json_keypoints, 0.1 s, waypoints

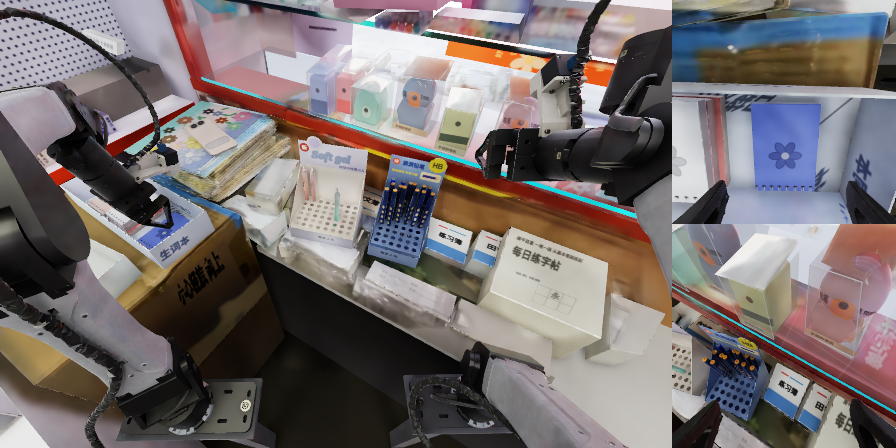R 277 -276 196, 82 0 -58, 0 -100 0, 93. L 312 358 32, 17 -10 -98, -52 -85 -1, 85. Camera -82 2 454, 65 -2 -76, -2 -100 1
{"right": {"points": [178.7, -275.4, 265.4, 276.9, -219.2, 196.2, 276.7, -332.4, 196.6]}, "left": {"points": [291.0, 369.7, 149.2, 284.4, 313.1, 31.3, 339.1, 402.3, 31.9]}}

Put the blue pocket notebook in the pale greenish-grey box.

{"right": {"points": [178.6, -275.4, 265.5, 276.9, -219.2, 196.3, 276.7, -332.4, 196.7]}, "left": {"points": [291.5, 371.2, 148.9, 285.2, 313.9, 31.2, 340.3, 403.5, 31.7]}}
